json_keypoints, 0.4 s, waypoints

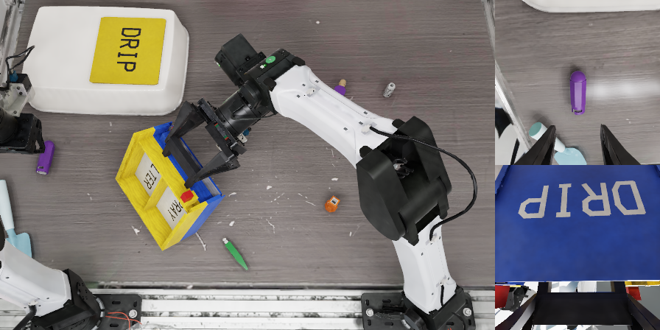R 245 106 174, -55 78 -30, -82 -58 -2, 80. L 300 428 86, 0 0 -100, -6 -100 0, 48. Camera -8 -7 851, 33 1 -94, 0 -100 -2
{"right": {"points": [310.7, 12.2, 210.3, 286.0, 135.1, 175.5, 204.3, 77.2, 173.3]}, "left": {"points": [299.8, 428.5, 205.6, 298.2, 394.3, 85.7, 302.5, 462.5, 85.6]}}

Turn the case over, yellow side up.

{"right": {"points": [317.0, 9.8, 182.6, 285.8, 134.6, 177.1, 210.4, 80.8, 169.5]}, "left": {"points": [299.9, 428.4, 205.5, 298.1, 394.3, 85.6, 302.4, 462.4, 85.5]}}
